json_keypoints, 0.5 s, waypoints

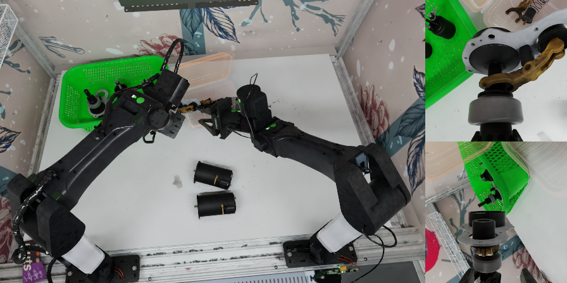R 383 0 181, 48 79 -38, -51 -10 -85, 39. L 364 102 195, 48 5 -88, -44 -85 -29, 26. Camera -43 -7 847, 45 -3 -89, -8 -100 -1
{"right": {"points": [326.0, -95.6, 225.9, 398.6, 2.5, 206.1, 368.2, -3.3, 155.3]}, "left": {"points": [306.8, 96.0, 300.4, 354.3, 82.4, 188.6, 374.6, 121.3, 201.9]}}

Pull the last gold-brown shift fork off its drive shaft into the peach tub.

{"right": {"points": [341.5, -66.4, 229.8, 415.1, 31.4, 211.7, 384.2, 26.8, 160.5]}, "left": {"points": [307.0, 95.9, 300.5, 360.1, 93.4, 192.4, 368.9, 110.4, 198.2]}}
